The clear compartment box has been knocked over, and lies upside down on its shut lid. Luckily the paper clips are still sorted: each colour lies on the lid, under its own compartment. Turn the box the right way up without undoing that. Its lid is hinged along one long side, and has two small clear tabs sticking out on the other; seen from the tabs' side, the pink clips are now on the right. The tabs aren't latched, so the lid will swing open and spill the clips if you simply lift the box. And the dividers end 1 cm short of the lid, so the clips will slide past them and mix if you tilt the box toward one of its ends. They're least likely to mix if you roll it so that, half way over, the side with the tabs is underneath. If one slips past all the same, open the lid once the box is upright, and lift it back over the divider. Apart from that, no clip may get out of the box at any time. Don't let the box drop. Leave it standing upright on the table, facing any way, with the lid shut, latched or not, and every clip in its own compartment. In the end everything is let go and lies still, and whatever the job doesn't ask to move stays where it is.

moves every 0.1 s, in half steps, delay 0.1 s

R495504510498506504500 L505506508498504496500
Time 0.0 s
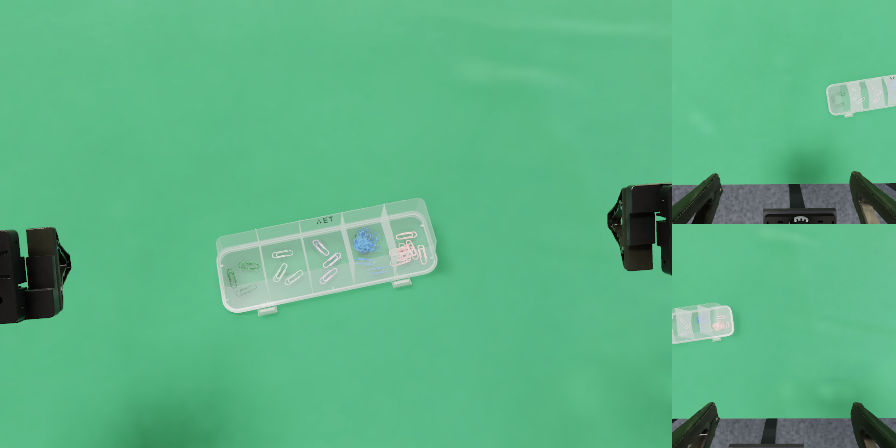C565 R570625311497588548600500508093 L431628298498589545600499507093

R489508517495512510500 L513510517497510492500
R482516533491522515500 L524520530493516485500
R475518542488528521500 L533526541492522479500
R466518550486536523500 L543526547494528475500
R464520551486542525500 L550524550494530471500
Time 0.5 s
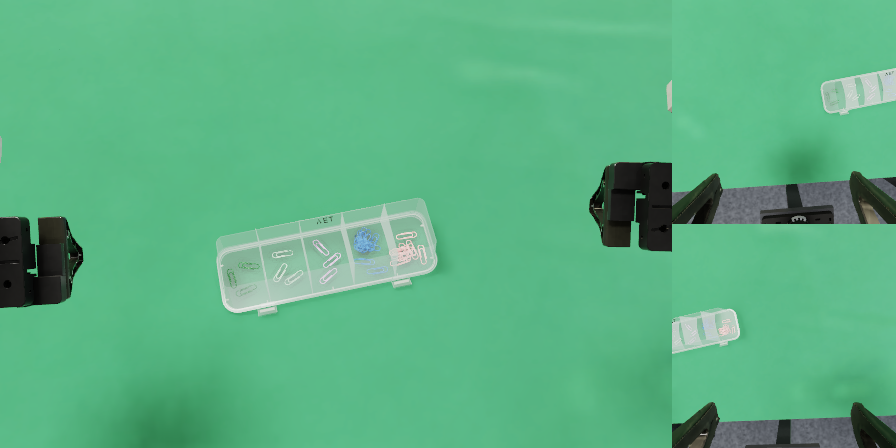C565 R567630317494590542600509497093 L433633303507592539600492501093

R458524549484546525500 L556524550496532468500
R459530545482548525500 L558524551497532466500
R455532543482550523500 L559526547497532464500
R453536543480550521500 L561524545497532464500
R449538540481552519500 L563522543497530462500
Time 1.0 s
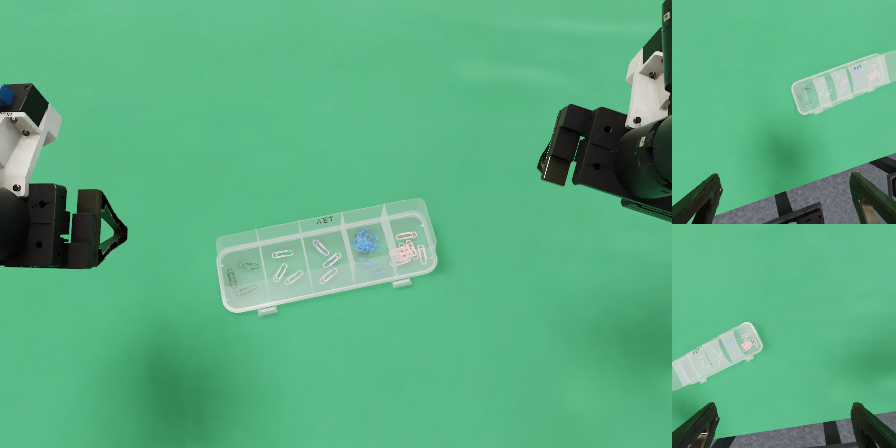C565 R557638326490594533593521470093 L441641313529591530595474486093

R449540538481554517500 L565522541497528460500
R447546532479554514500 L565524537497526458500
R446546530479554512500 L566524535495526456500
R444550528479556510500 L566524535495524456500
R444554526479556508500 L568524535495522454500
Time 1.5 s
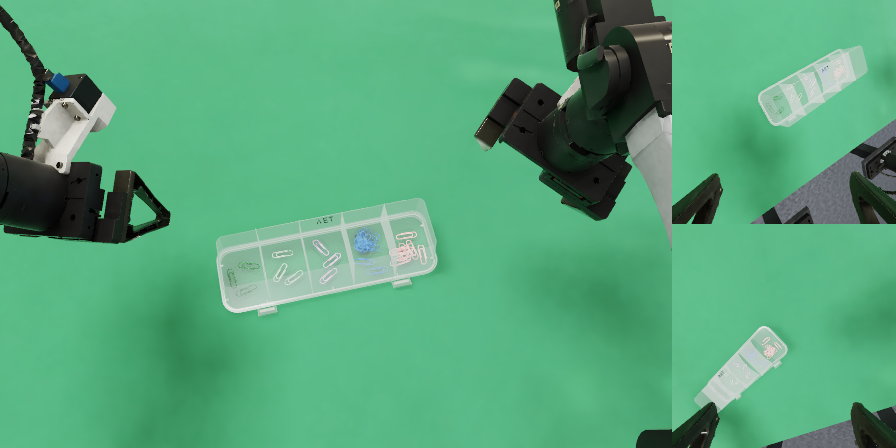C565 R545648333489597522578522442093 L450649321552584519585453475093

R442556520480556504500 L568524527493520453500
R443558516480556502500 L568522527494518451500
R463538509486542501500 L551508518497512464500
R464540505486544499500 L551508518497510462500
R462544503484546497500 L551508516495508460500
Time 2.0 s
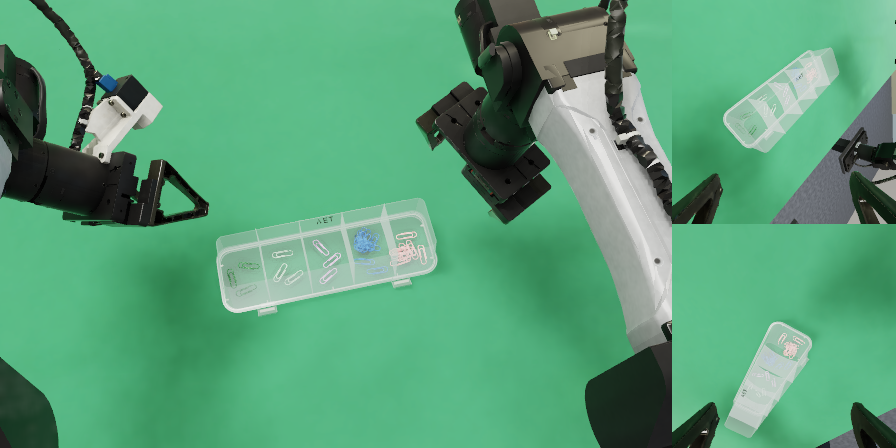C565 R534659336490599514559517421093 L458657325569572509571436471093

R470538504486536495500 L545506513495508465500
R462548497484536495500 L547516512493506463500
R466548493484536493500 L545512509493504463500
R468542494486536493500 L543508509493504465500
R471540492489532491500 L542514505488504467500
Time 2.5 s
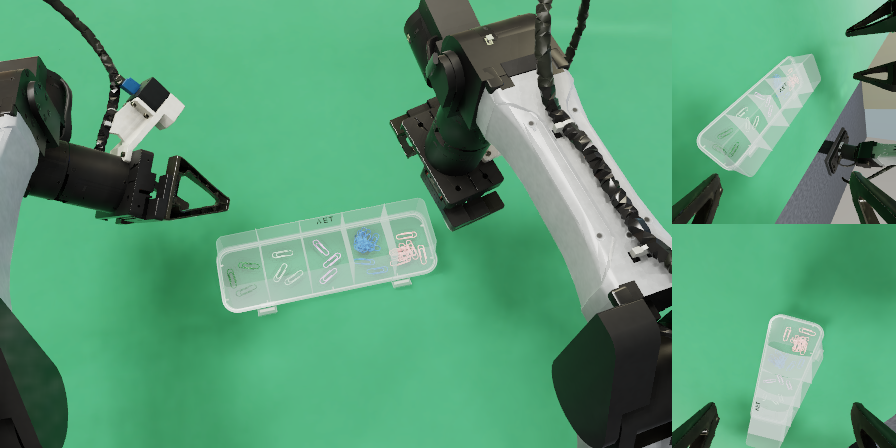C565 R526668336493599507541509409093 L465661328580560505559425470093

R479536490491530491500 L536514503488502469500
R485530491491526491500 L532508500490500471500
R491528491491522491500 L528504498490500475500
R495526490491516491500 L526502498490500477500
R497522490491514491500 L524504498490500479500
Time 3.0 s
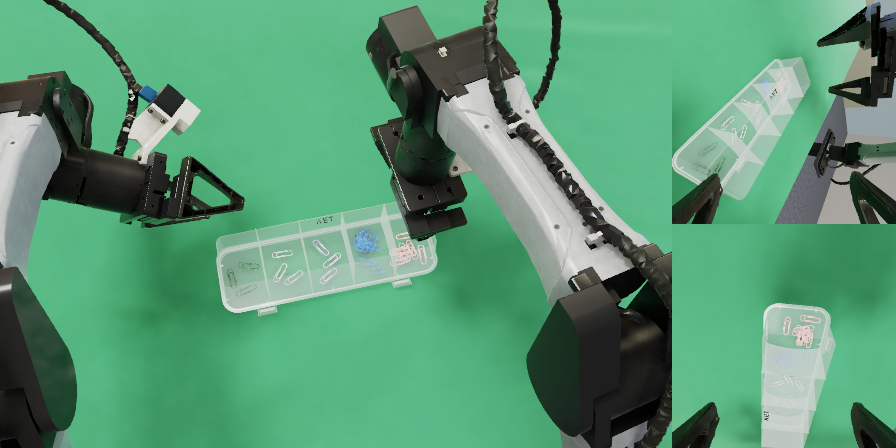C565 R521673335494600504528505404093 L469664329585552502551419472093

R497520490493512489500 L522504496489500481500
R497520488493512489500 L520502496489500481500
R495522488493510489500 L520504496489500481500
R499518488493508491500 L518504495489500481500
R503516490493506491500 L516502495489500483500
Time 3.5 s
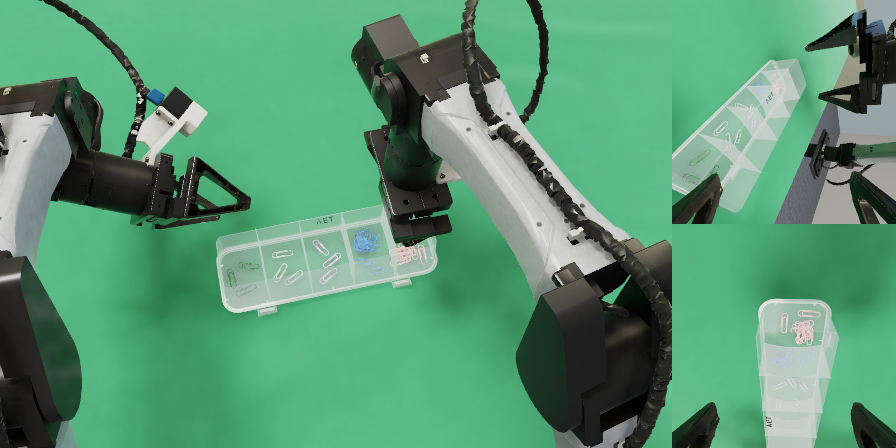C565 R518675334495600503522504403093 L470666330587549500547416473093

R507514490493504491500 L515498493491498485500
R509512491493502491500 L513494493491498487500
R509510491493502491500 L513494493491498487500
R509508491493502491500 L513492493493498487500
R507508488495500492500 L511494493493498489500
